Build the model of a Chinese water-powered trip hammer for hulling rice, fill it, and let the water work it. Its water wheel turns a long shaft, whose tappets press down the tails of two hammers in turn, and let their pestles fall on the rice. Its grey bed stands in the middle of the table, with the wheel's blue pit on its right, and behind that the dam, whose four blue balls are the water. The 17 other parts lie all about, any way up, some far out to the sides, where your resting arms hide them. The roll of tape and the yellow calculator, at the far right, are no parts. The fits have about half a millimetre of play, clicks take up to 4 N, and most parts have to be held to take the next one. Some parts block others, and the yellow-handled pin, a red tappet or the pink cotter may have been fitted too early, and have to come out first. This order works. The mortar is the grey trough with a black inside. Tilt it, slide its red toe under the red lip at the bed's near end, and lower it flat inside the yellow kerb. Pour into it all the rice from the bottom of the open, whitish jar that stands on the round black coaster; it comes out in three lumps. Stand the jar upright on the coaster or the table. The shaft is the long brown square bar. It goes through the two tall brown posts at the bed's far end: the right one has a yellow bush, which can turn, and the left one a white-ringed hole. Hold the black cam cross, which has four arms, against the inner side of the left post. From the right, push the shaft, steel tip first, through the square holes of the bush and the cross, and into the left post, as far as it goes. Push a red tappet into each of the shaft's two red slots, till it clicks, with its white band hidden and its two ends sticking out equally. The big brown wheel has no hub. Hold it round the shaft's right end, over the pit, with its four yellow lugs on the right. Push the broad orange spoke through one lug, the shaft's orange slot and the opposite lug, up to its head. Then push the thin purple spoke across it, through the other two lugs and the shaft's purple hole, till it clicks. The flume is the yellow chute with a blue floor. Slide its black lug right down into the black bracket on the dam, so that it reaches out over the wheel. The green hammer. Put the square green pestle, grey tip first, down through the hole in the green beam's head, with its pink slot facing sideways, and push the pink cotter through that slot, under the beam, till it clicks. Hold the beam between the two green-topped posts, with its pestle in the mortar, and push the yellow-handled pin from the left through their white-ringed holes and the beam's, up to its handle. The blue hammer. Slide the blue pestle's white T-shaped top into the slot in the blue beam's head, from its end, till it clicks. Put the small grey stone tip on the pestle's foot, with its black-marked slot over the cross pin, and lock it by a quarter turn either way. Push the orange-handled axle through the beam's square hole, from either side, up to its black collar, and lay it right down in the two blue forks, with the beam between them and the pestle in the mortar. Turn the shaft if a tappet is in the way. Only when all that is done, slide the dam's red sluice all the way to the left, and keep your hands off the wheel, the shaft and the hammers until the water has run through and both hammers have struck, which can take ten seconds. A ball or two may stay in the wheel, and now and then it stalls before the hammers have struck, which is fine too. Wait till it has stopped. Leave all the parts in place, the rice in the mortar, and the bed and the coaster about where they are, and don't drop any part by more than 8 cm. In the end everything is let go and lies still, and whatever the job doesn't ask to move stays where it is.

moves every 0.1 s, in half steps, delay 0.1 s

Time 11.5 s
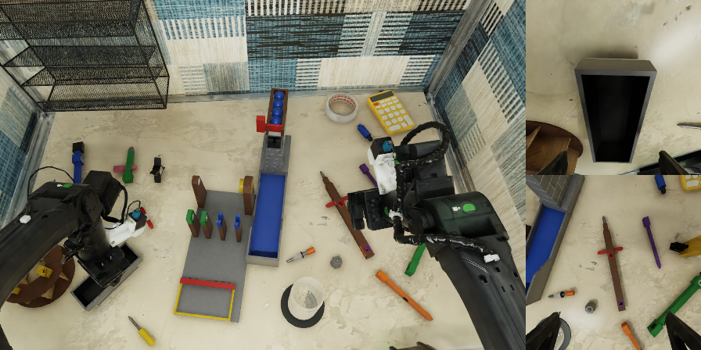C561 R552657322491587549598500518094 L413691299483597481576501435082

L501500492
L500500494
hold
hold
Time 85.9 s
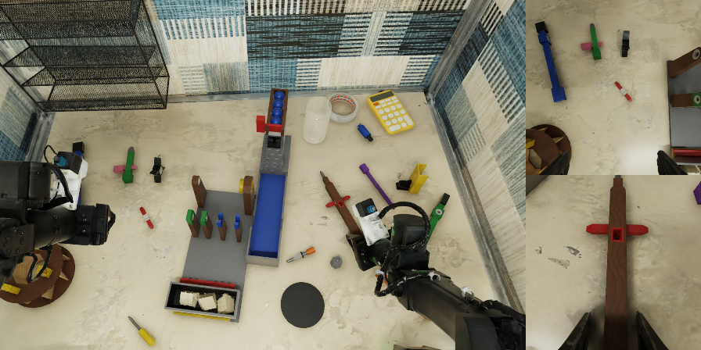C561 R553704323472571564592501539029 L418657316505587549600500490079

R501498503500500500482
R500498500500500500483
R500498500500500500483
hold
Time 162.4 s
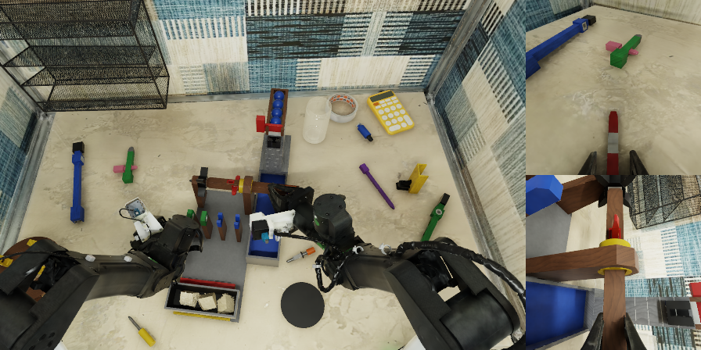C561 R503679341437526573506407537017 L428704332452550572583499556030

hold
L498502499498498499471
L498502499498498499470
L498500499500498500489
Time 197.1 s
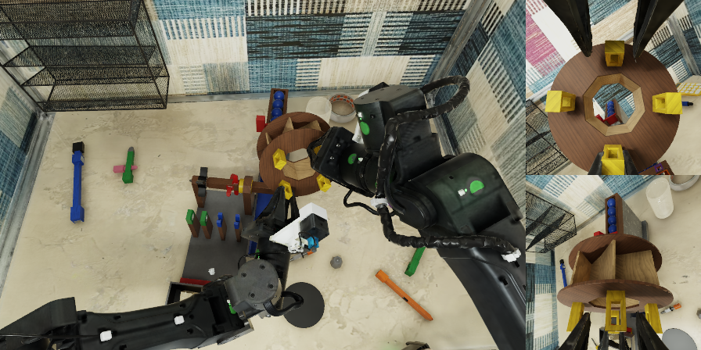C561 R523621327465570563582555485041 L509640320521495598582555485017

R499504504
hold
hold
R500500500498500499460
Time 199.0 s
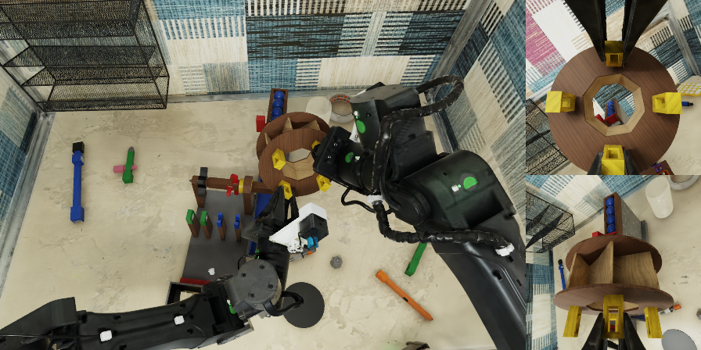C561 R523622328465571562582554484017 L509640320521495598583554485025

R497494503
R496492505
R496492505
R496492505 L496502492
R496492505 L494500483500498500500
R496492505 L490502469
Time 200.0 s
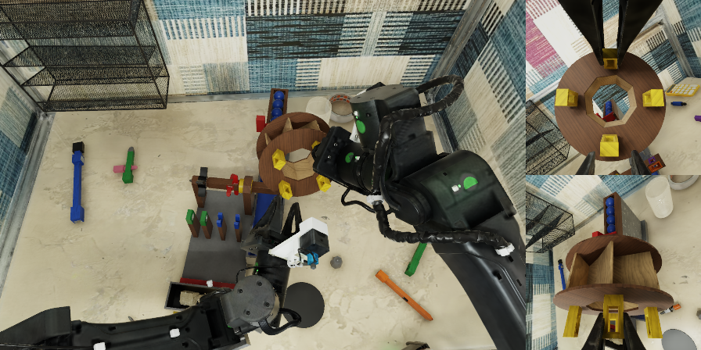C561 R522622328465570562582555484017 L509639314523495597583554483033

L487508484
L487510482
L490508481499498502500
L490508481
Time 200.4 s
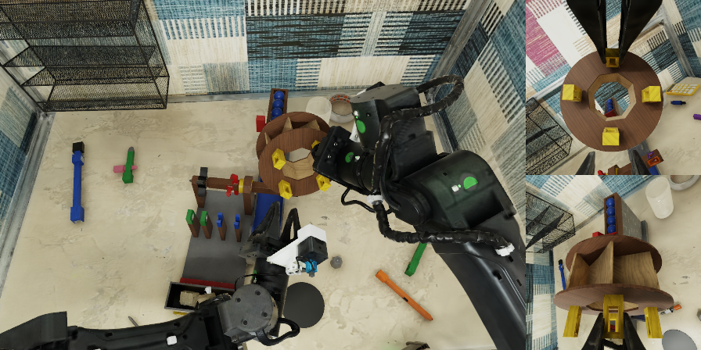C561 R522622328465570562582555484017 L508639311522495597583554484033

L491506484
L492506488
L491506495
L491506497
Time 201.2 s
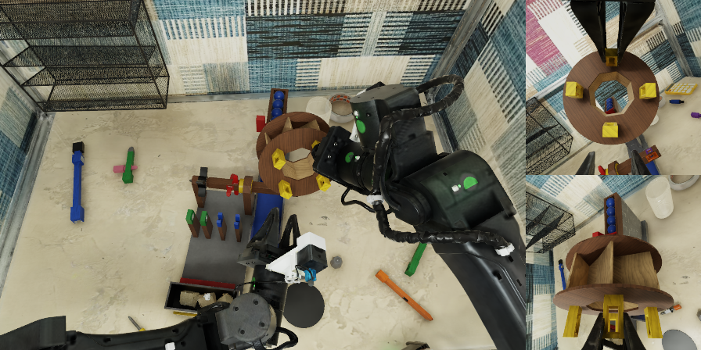C561 R522622328465570562582555484017 L508639309522495597583554484033

L496504499
hold
hold
hold
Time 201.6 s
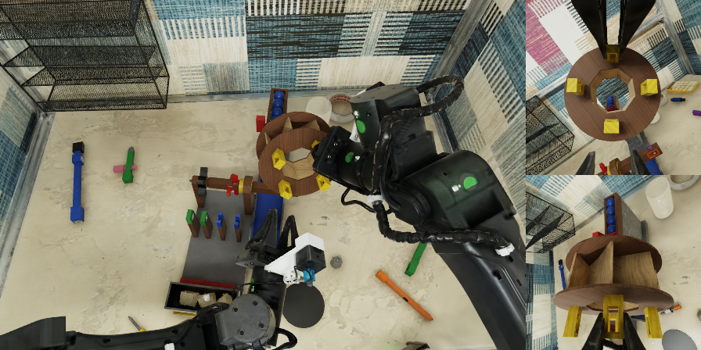C561 R522622328465570562582555484017 L507640309521495598583554485033

hold
R506502496509494493490 L489502472499498502500
R511502493520486486490 L478506445497494501500
R511504493520486486490 L479504447
R517506494527482478490 L484514451492496499500
R519508494533480474490 L486528458485496501500
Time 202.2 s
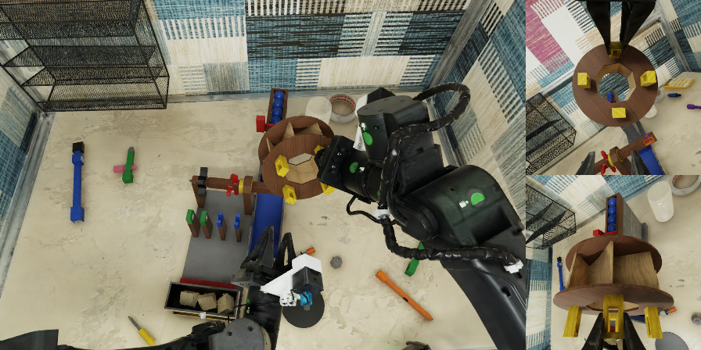C561 R524622326464567565584553492017 L505641300522496598582555484033

R524516492538476467490 L483538477475492499500
R525514490541474464490 L482542498468488499500
R524508492545472465490 L484536520467486496512
R525506495545472465490 L488528526468488495512
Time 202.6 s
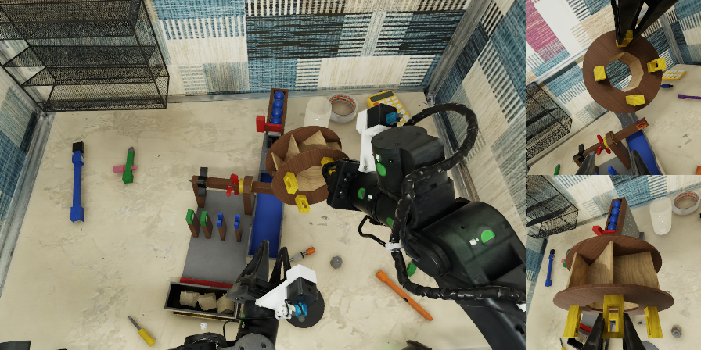C561 R527625322464562570590542510017 L504643296520506598583551480036

R525506495545472465490 L486526531466486494511
R519506494545470465490 L486526531466488494506
R516508491545470465490 L489524530464488493508
R514508490543468465490 L489532530463488495505
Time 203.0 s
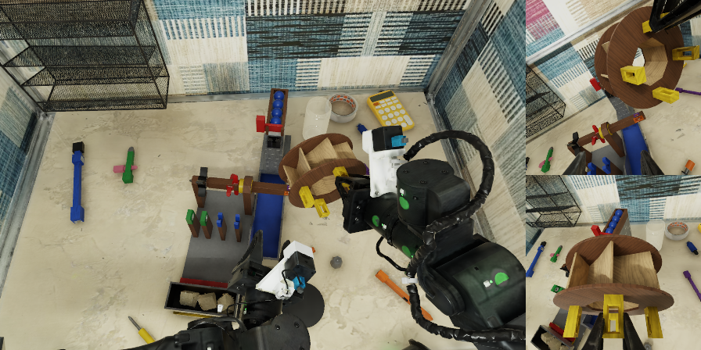C561 R532628318463552577593524528017 L503643300515519597588543478051

R513508488545468465490 L491538531463488497507
R511506487545466465490 L493544530464490499505
R509508488545466465490 L494548528464490499507
R507508488545464465490 L492544527464490499505
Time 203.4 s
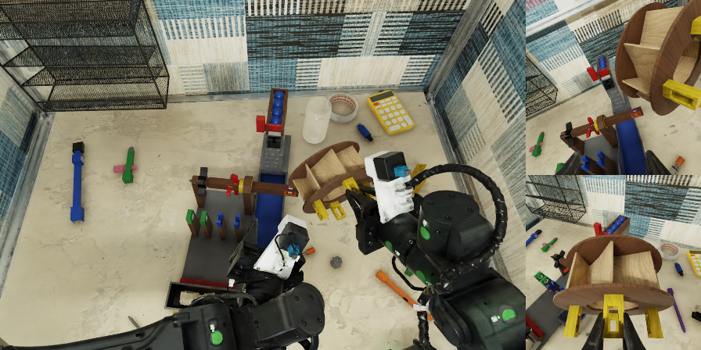C561 R536630314460543581590503542017 L502643304513533594591534476059

R505512493545464465490 L493540530463488497508
R502516494545464465490 L493536530463488497505
R498520499545462464490 L492536527462488499507
R495522502545462464490 L491538524462488499505
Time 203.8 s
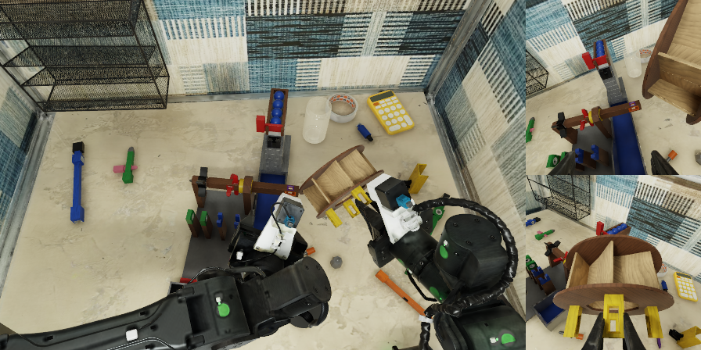C561 R540634312456534583583481552017 L502645309510546588594525476069

R493526508547462464490 L491540524462488499508
R492526510549462465490 L489542524462488499505
R493532514549462465490 L488542526461488501506
R492532516550462463490 L489540524461488501500
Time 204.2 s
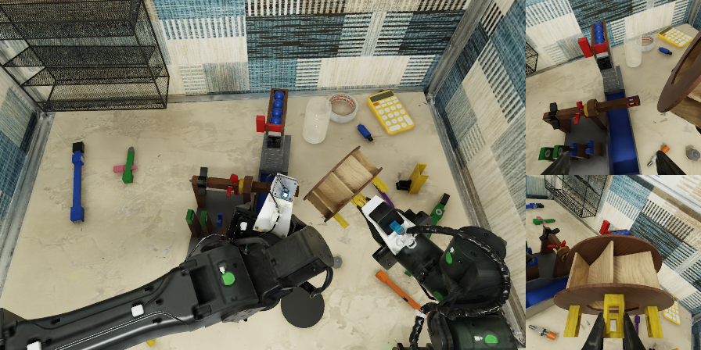C561 R542640313449525583571458556017 L502646313509559580596517477077

R492532516550462463490 L489538524462488499500
R493536519550462463490 L488540521462488499500
R496540518550464463490 L486540520461488501500
R494540515550464463490 L487540519460488500500
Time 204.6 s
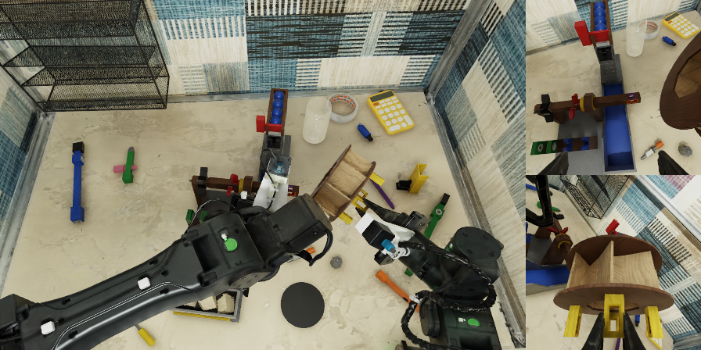C561 R543648316441518579554437555017 L502648317509570571597509479080

R496538511550464463490 L487540519460488500500
R497538509550464463490 L485540518460488500500
R498542510550464463490 L487536523466488500500
R497548508549464465490 L489532530470486500500
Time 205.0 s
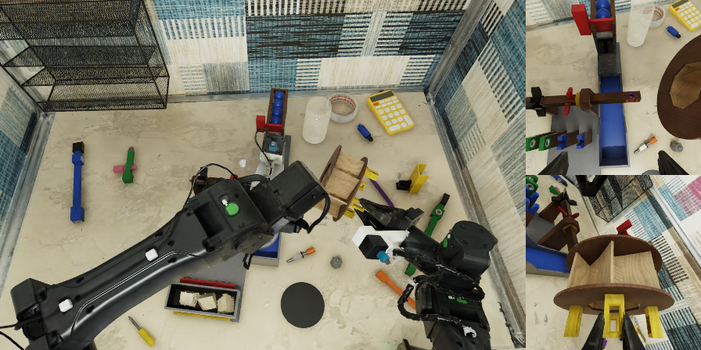C561 R544656320433514573536420548017 L502649322509580560598501483080

R498548506549466465490 L489530519478490502500
R498548506549466465490 L488530508483492505500
R495546507549470465490 L486532497486494508500
R490544509546472468490 L490528498491494507500
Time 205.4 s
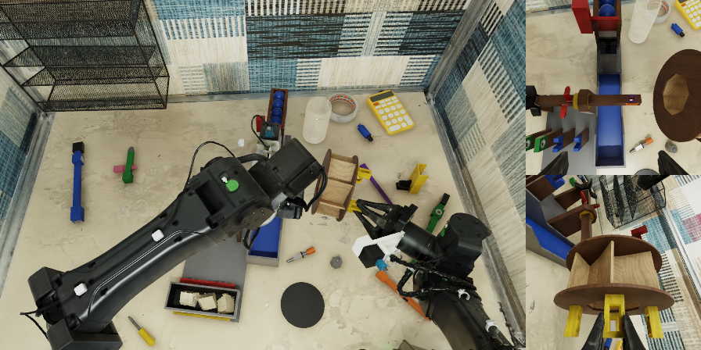C561 R546665323425512565516408536017 L502649325510584554599498486080

R490528505536478477490 L491526501493494508500
R485522501525484486490 L490524503493496506500
R484516498514490492490 L492522504493496506500
R482522496503492497490 L492514504496496505500
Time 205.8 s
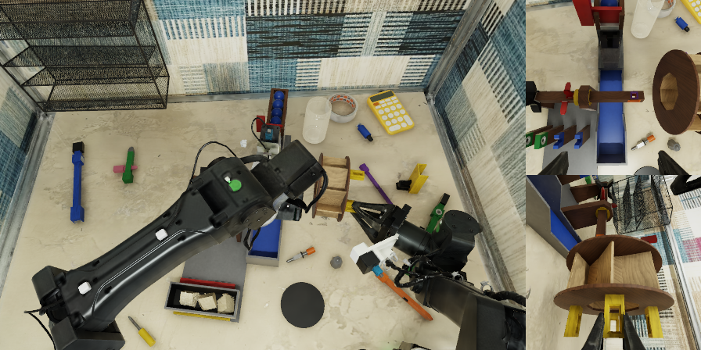C561 R545671325422511561504403522017 L501651324508585552599499487080

R483528494496494500490 L494508504
R486532493493496502490 L497500503
R486536493490498503490 L497496501
R486538491488500504490 L499496502
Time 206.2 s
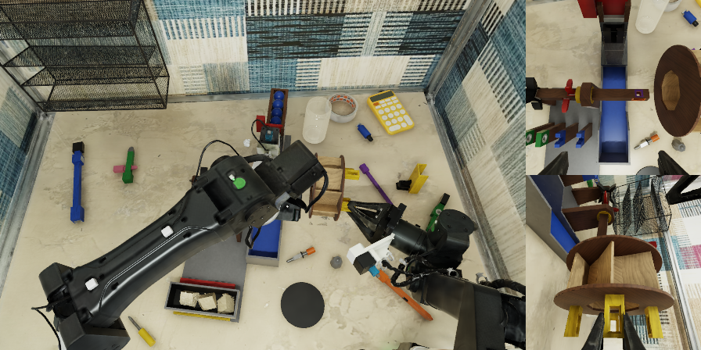C561 R543671325420510559502402518017 L500653325506586550599501488080

R486540491485500505490
R490534492486500503490
R494528493486500503490
R496524492488500504490
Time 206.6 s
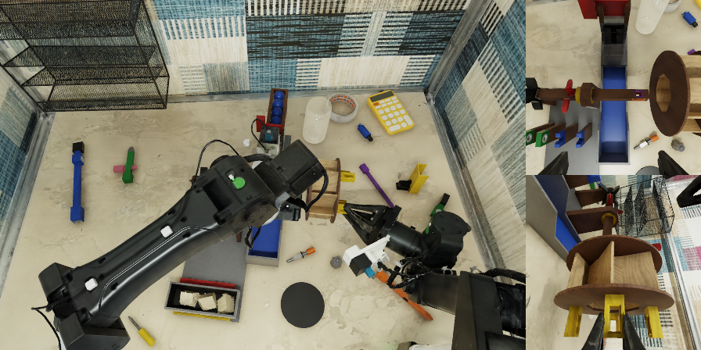C561 R542674325420510559502402519017 L500653325506586550599500488080

R496524492488500504490
R496524492488500504490
R496526492486500503490
R496522492488500504490
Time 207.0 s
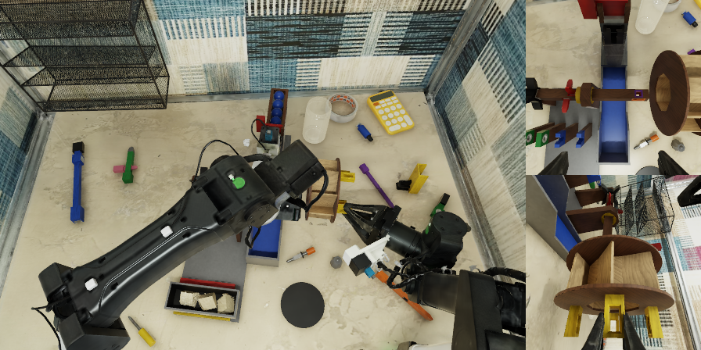C561 R542674325420510559502402520017 L500653325506586550599500488080

R496516492490500503490
R498512495493500502490
R499506497
hold
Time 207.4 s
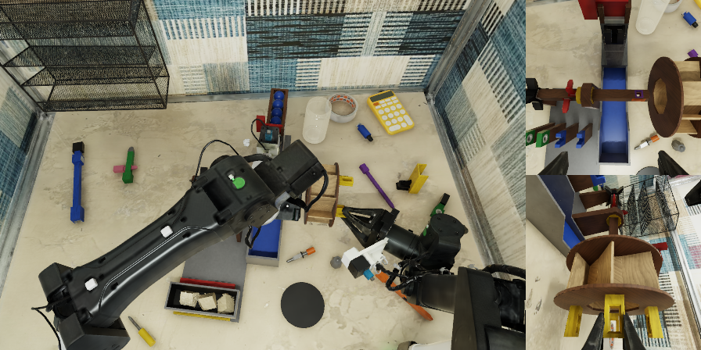C561 R541676324420512558503403524017 L500653325505586551599501488080

hold
hold
hold
hold
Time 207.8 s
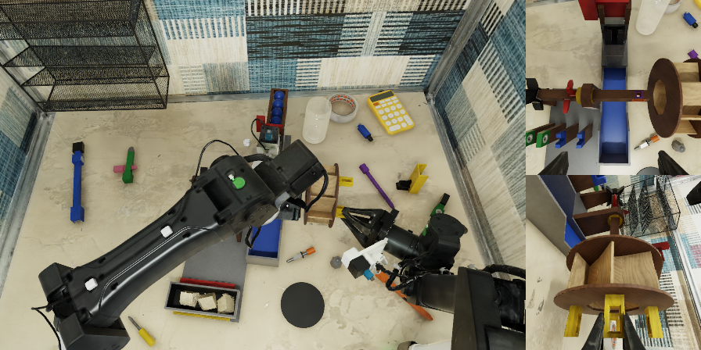C561 R541677324420512558504403525017 L500653325505586551599501488080

hold
R481492512504506500490 L505512510501502496500
R462488522506510500490 L511522521504502495500
R442488523506510500490 L506534524503502499500
R442490525506512500490 L501530520501502498500
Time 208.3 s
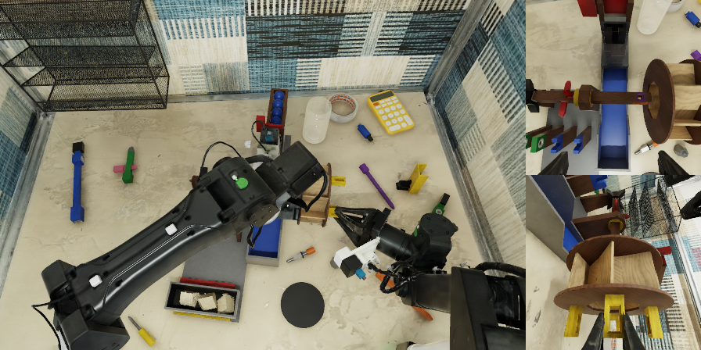C561 R536677325419512558503403525017 L501656327505586551599501489080

R442490525506512500490 L502518511
R446490525506512502490 L503508503
R470488523506512502490 L506494500
R476484525508512503490 L506494496
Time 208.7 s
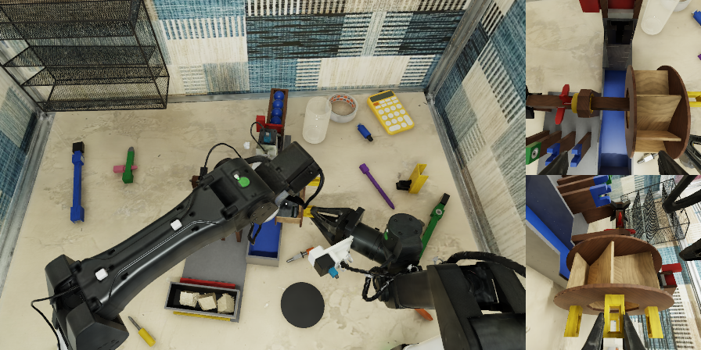C561 R524678325419514557502404527017 L500660329504586551600501490080

R474478524510510502490 L504496495
R469478525510508502490 L502496494
R469474521512504502490 L502496494
R479474522511504504490 L500496494
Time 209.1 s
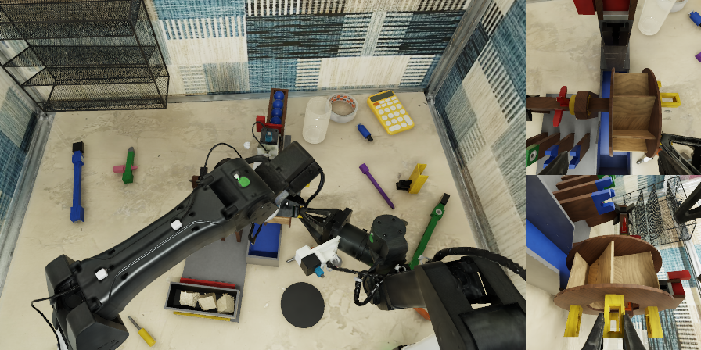C561 R518680326420516558502404528017 L501660329506586551599500489080

R484474520511504504490 L500496496
R485472518513502505490 L500496496
R484470515513500505490 L499492497
R482468515513500505490 L498494499
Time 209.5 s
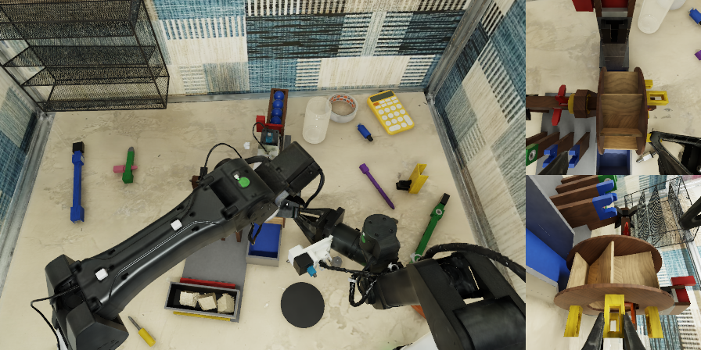C561 R515680326420516558501404529017 L501660329506586551599500488080

R482468515513500505490 L498496499
R480468514513498505490
R481468512513496505490
R481466510513496505490
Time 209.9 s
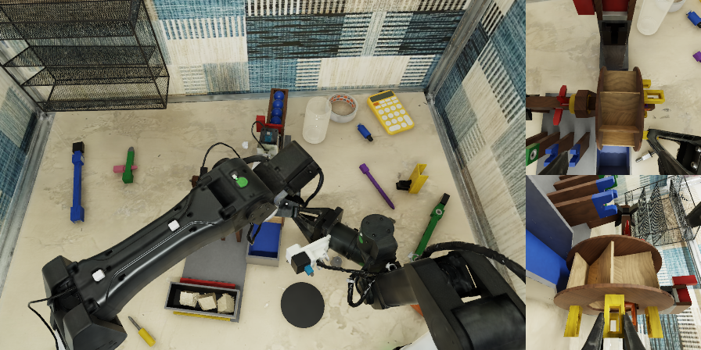C561 R515681327421517560501404529017 L501659329506586551599500488080

R482466508513494505490
R482466508513494505490
R482466508513494505490
R482466508513494505490
R482466508513494505490
R482466508513494505490
R489466507513494505490
R494466504513492505490
R497466503513492505490
R503466503513492505490
R507468505513494505490
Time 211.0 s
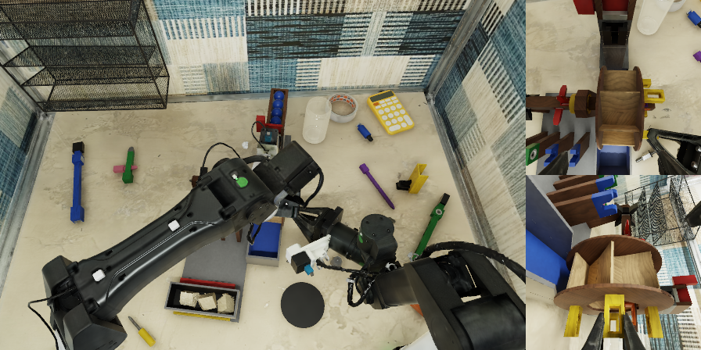C561 R515681327421517559501404529017 L501659329506586551599500488080

R511468504513496505490
R511468506513498505490
R506470507514498503490
R502470505514498503490
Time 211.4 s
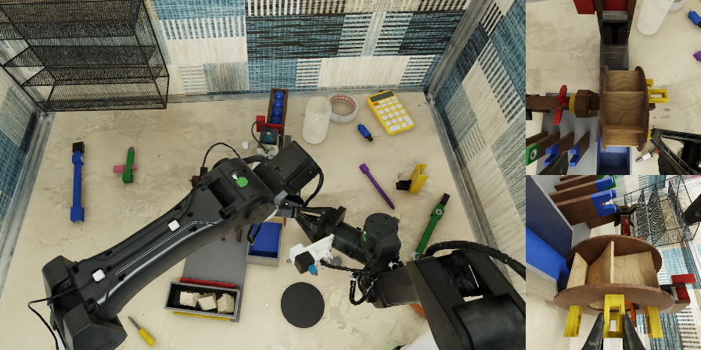C561 R516680327420516558502404529017 L501659329506586551599500488080

R502470505514498503490
R502470505514498503490
R502470505514498503490
R502472507514500503490
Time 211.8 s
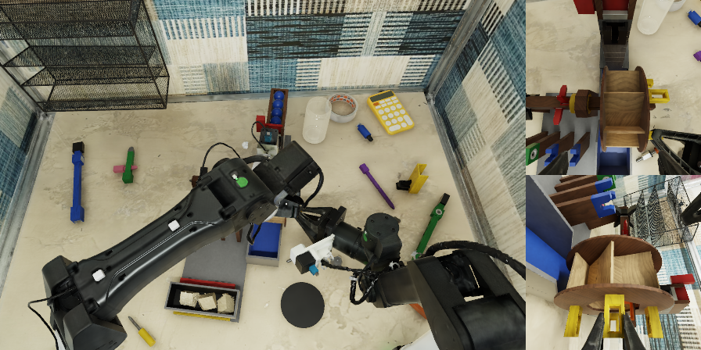C561 R517680327420516558502404529017 L501659329506586551599500488080

R500474504512500502490
R500480504508500501490
R500486504
R500494504
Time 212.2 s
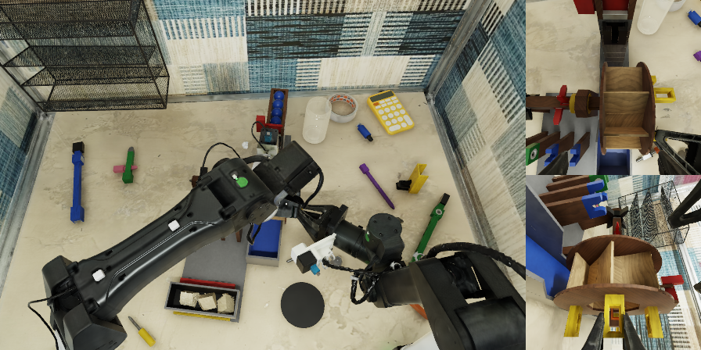C561 R517677327419512558503403524017 L501659329506586551599500488080

hold
R499504502
R500506500
R500506500
R500506500
R500504500
R500504500
R500504500
R500504500
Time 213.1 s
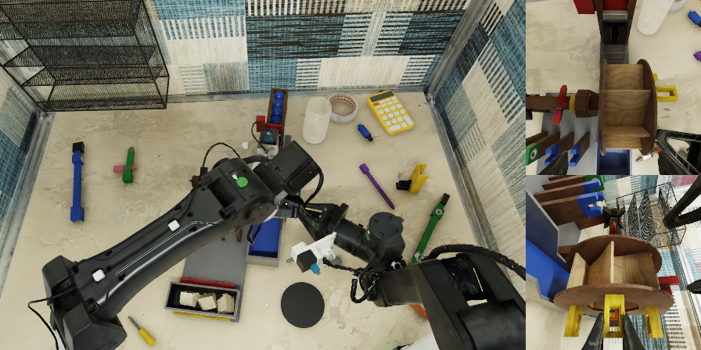C561 R517676328419511558503403523017 L501659329506586551599500488080

hold
hold
hold
R497494501
R493488502
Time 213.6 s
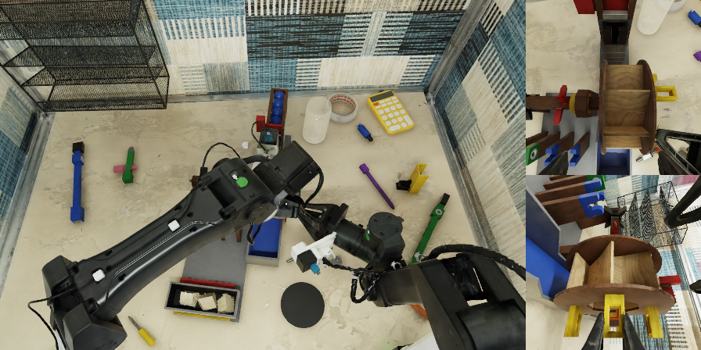C561 R517677328420512558503403524017 L501659329506586551599500488080

R488484504
R483484505
R480492503501500503490
R480498501
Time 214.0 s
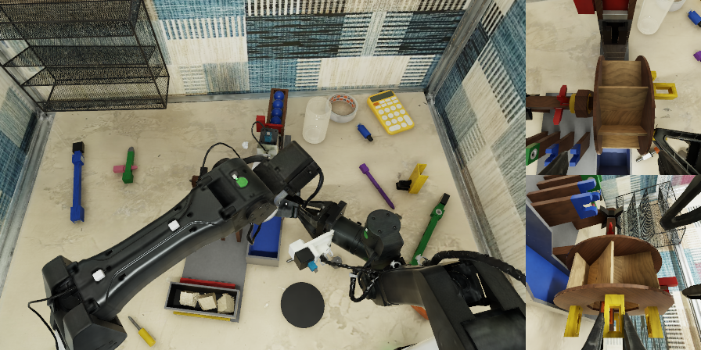C561 R515675328420511558503403523017 L501659329506586551599500488080

R485498501
R490504503
R495510502
R495516502
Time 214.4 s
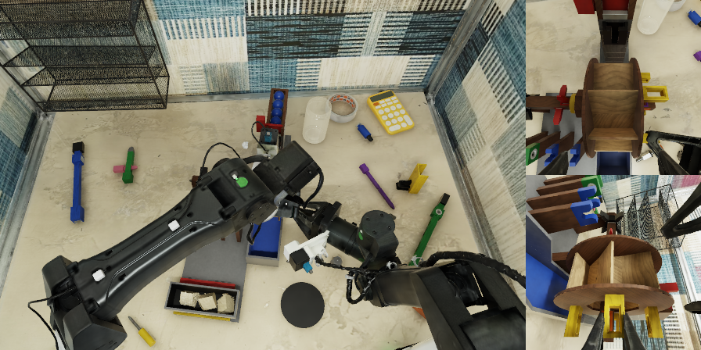C561 R513675328419512558502403522017 L501659329506586551599500488080

R496512500
R496504499
R496498499
R497498497
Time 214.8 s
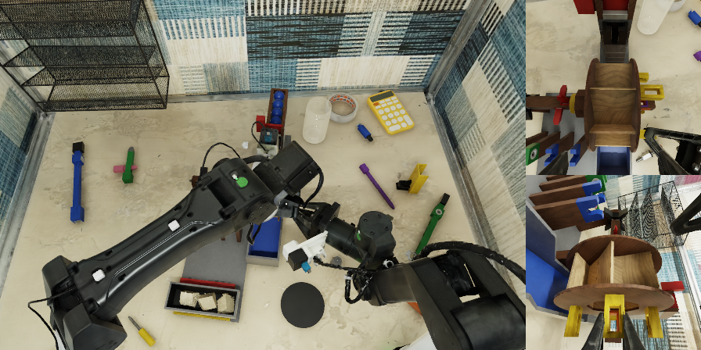C561 R513677329420512559502403523017 L501659329506586551599500488080

R497500497
R497502497
R497504497
R499504497
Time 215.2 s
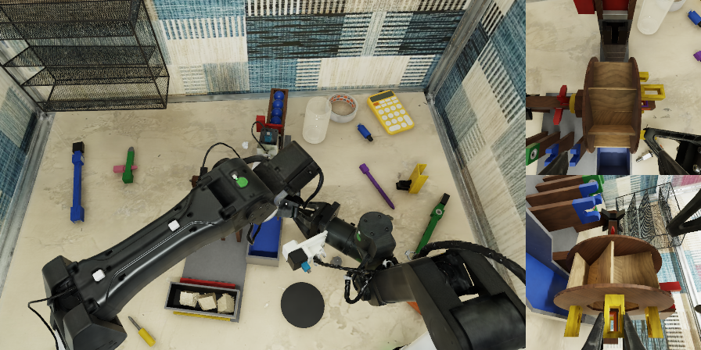C561 R513676329420511559503402522017 L501659329506586551599500488080

R501504498
hold
R501504498
R501504498
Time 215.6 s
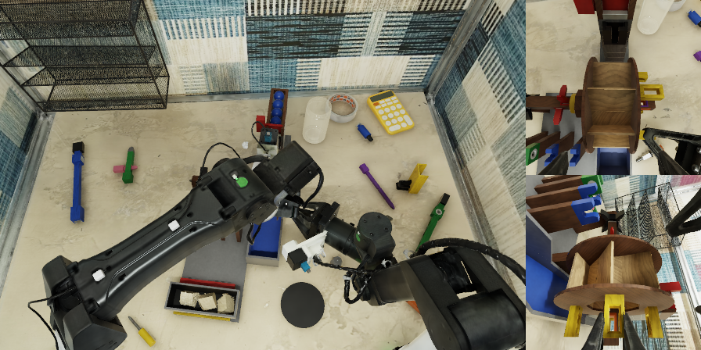C561 R512676329420510559504403522017 L501659329506586551599500488080

R501504498
R501504498
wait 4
L504510512503500499500
L507518522505502498500
L511518523508502496500
L507518526508500496500
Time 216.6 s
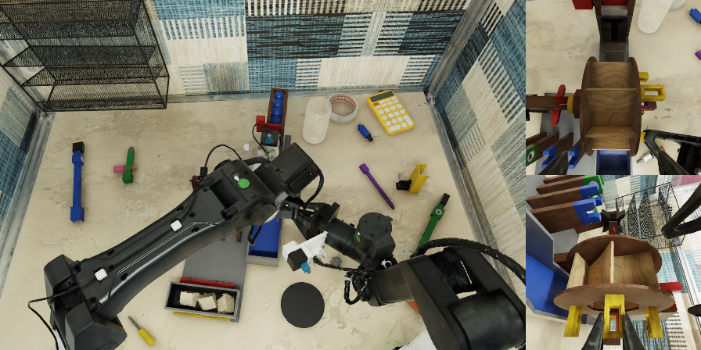C561 R512676328420510559504403523017 L501662329506586551599500488080

L507510526506500496500
L504508525506500496500
L503508520
L502514518
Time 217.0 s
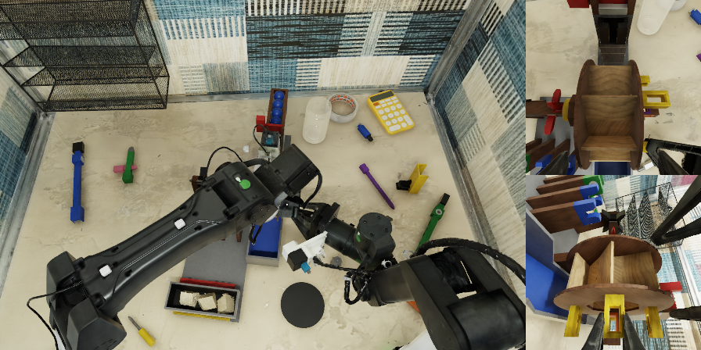C561 R512676328420510559504403523017 L501664331507585552599500488080

L503512516502500501500
L502512518
L502514518
L503514516
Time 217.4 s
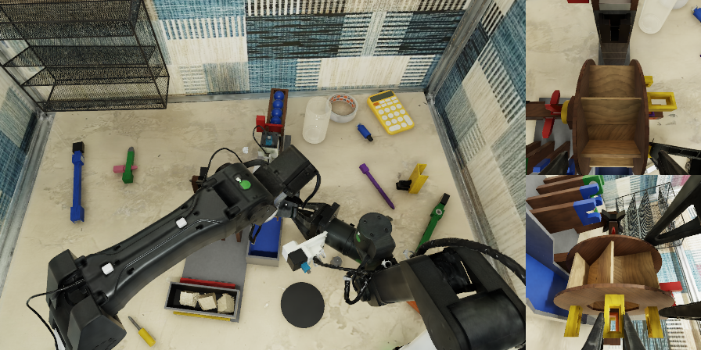C561 R512676328420510559504403523017 L501666332507585552599500488080

L501514513
L502514511
L502512511
L502512511
